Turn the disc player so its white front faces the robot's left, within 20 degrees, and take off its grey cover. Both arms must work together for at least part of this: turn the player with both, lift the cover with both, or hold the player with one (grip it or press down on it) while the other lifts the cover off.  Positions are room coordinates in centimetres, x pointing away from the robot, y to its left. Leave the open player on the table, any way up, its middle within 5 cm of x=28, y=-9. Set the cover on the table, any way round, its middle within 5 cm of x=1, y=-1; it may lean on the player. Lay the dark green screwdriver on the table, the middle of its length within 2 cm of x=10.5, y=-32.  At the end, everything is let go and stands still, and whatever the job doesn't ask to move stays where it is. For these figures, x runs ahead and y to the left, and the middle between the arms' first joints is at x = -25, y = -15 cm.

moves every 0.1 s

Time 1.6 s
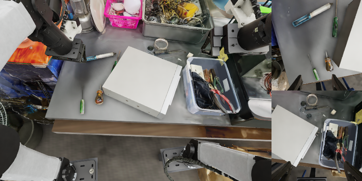C563 R564572320494588547600502510093 L452604330512596525598492483053

L531518529497508494491
L530520528497508494492
L530520526496508494495
L530522525495508495494
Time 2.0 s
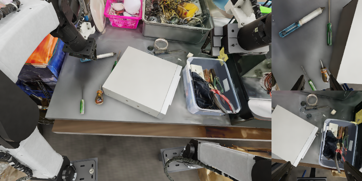C563 R564572320494588547600502510093 L460612339517596520596488477044

L530524524493509495495
L527521519493508496500
L525524515491508497500
L523523511490507497500
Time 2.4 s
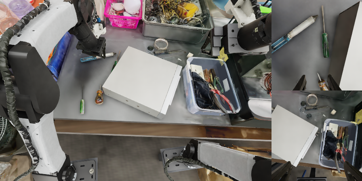C563 R564572320494588547600502510093 L466619348520597515595485472040

L521522509489506498500
L515516501490505498500
L513513497491504498493
L512510495491504498493
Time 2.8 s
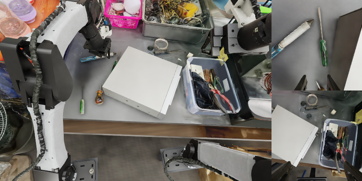C563 R564572320494588547600502510093 L471625353521597508593482469036

L513510498492504498500
L512512497492504498500
L511513493491504498500
L510510493491503498500
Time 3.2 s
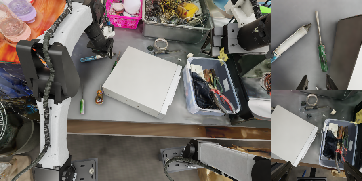C563 R564572320494588547600502510093 L473628356522597505592481467034

L510508494492503498500
L510508493492503499500
L509509491492503499500
L507507489493503499500
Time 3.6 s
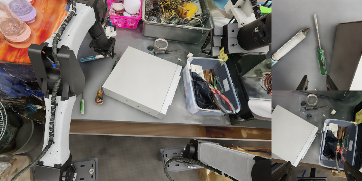C563 R564572320494588547600502510093 L474630357522597503592480466034

L506506488493502499500
L505504489494502498500
L505503490495502498500
L505504491495502498500
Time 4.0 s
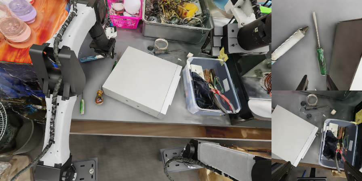C563 R564572320494588547600502510093 L475630357522597501592479466034

L505504491495501499500
L504504492496501499500
L503502494497501499500
L502501497
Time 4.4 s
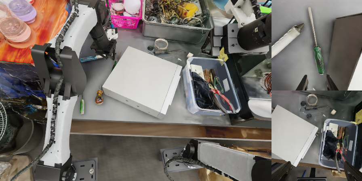C563 R564572320494588547600502510093 L476631355523597498591477466034

L500501498
hold
hold
L500499502
L499499502
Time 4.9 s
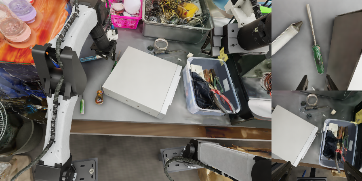C563 R564572320494588547600502510093 L476631354524597497591477466034

L499499501
hold
hold
L503511499
L506519497
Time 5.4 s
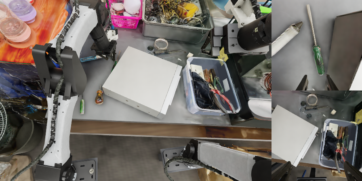C563 R564572320494588547600502510093 L476632354524597497591477466034

L508521497
L510509502505500499500
L510498508508499499500
L508495508508498499500
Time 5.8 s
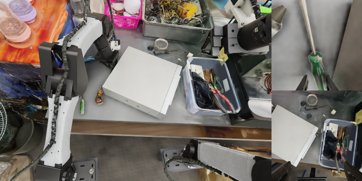C563 R564572320494588547600502510093 L478644351523597490591475466034

L506491508507498499500
L505490507507498499500
L505491506506499499500
L505494505505499499500
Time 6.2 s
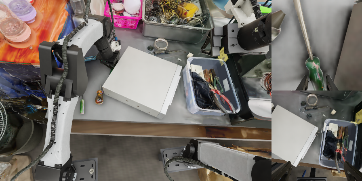C563 R564572320494588547600502510093 L479645352523597493591476466034

L506496504505499499500
L506498503504499500500
L506498503504499500500
L505498503503499500500
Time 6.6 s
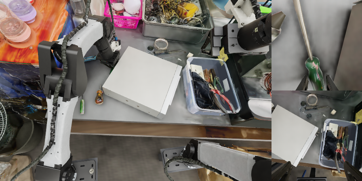C563 R564572320494588547600502510093 L479645352523597494591476466034

L505498503
L505498502
L505498502
L505498502
L504498502
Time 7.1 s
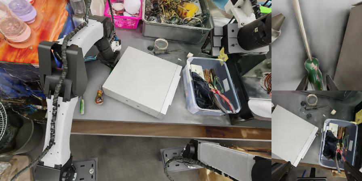C563 R564572320494588547600502510093 L479645352523597495591477466034

L503498502
L503498501
L502498501
L502498501
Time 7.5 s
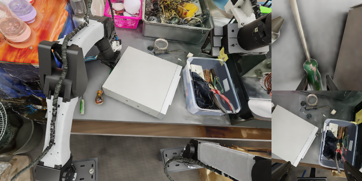C563 R564572320494588547600502510093 L480645352523597496591477466034

L501498500
L500498500
L499498499
L499498499
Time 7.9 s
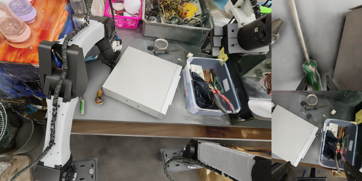C563 R564572320494588547600502510093 L480645353523597497591477466034

L497499500500500500466
L496499500500500500466
L496499500500500500480
L496499500500500500480
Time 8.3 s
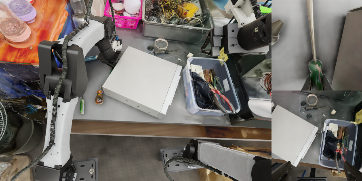C563 R564572320494588547600502510093 L480645353524597497591477466021

L496499500500500500480
L495499500
L495499500
L496499500
L498499499
L498499499
L498499499
L498499499
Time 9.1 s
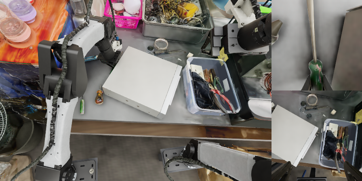C563 R564572320494588547600502510093 L480645353524597497591477465021

L498499499
hold
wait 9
R498503503500496501500 L496485500501499501490
R495507505500492502500 L491470499502497501490
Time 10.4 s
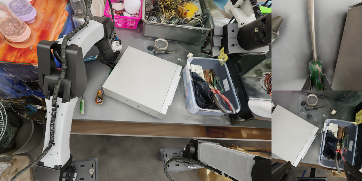C563 R564572320494588547599502510093 L480645352523597497591477465020

R494508506499490503500 L490465500503497500490
R489518514499488504500 L484460500505495501490
R484525521499487504500 L479462499505494501490
R484524520500488504500 L480472497504495502490
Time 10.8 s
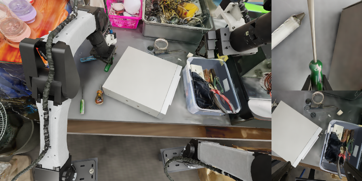C563 R561578324486589543598505520093 L474634351522598501593479469020

R481524524501488504500 L474485493502493503490
R479524526503488504500 L470496491501492504490
R476528529502487504500 L465501490501491505490
R481522523502490503500 L473499499503492504490
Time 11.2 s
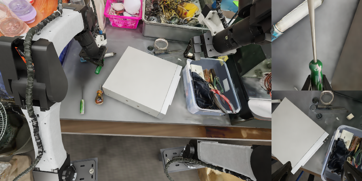C563 R556587330479589540595509530093 L463632345518598500596483476020

R481521524503490503500 L473496502505492505490
R480522525503490503500 L472496501505492505490
R477527528502488504500 L466497497504491506490
R481523523501490504500 L472497500504492504490
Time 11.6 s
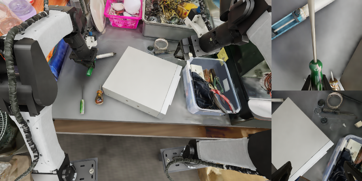C563 R551595337474589538592511538093 L453631342512599502598488483020

R482522521501490504500 L469497500505492505490
R481520520502489504500 L467498498505492505490
R479523521502487504500 L463498496504491506490
R480523518501486505500 L458501497505490507490
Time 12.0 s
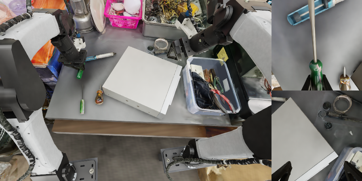C563 R546603343468588536588513546093 L442631338508600503599492492020

R483519514500485505500 L459505498505490508490
R486512509501487505500 L467507499504492507490
R488506506501487505500 L477513504503494505490
R490501504502488505500 L485517508503496504490
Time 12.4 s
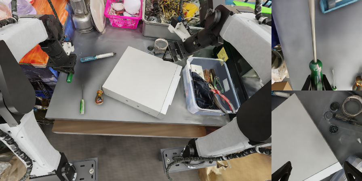C563 R543608346462587531582516555093 L432634335502600503600498500020

R491499504502489505500 L490520509503497503490
R492497503501490504500 L492520509503497502490
R494496503501492504500 L493520508502497502490
R496496502500494503500 L494517508501498501490
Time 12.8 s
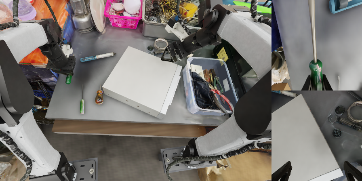C563 R541609347458586529577517562093 L430637335500600505600500501020

R496498500499494503500 L497517508
R496499500499493504500 L498519507
R496500500499492504500 L499522506
R496500500499492504500 L499524504
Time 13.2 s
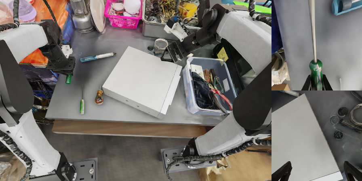C563 R541610347455585526573518566093 L429639335500600506600500502020

R496499500499492504500 L500524504
R497498499499494504500 L500521505
R497497498499496504500 L499517505
R498497498499497503500 L499516505
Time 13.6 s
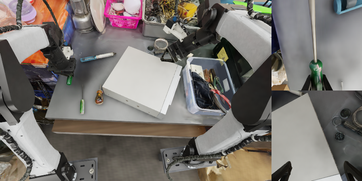C563 R540610348453585524569519570093 L429641336500600506600500502020

R498497498498498503500 L500515504
R498497498498498503500 L500515503
R498498498 L500515503
R499499498 L500513502
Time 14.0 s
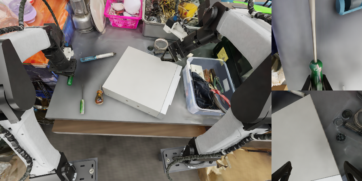C563 R540609347450584522568521571093 L429643336500600505600500502020

L500508502
L500502502
hold
hold
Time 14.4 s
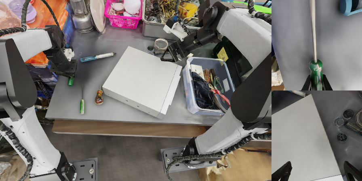C563 R540609347450584522567522571093 L429645336499600505600500503020

hold
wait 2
L501500500501500500509
L501501501
L500501500500500500519
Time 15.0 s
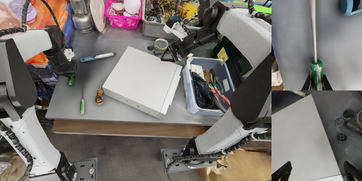C563 R540609347450584522567522571093 L429645336499600505600500503024

L500500500500500500518
L500500500500500500511
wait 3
L501494499
L502489499
L503474498
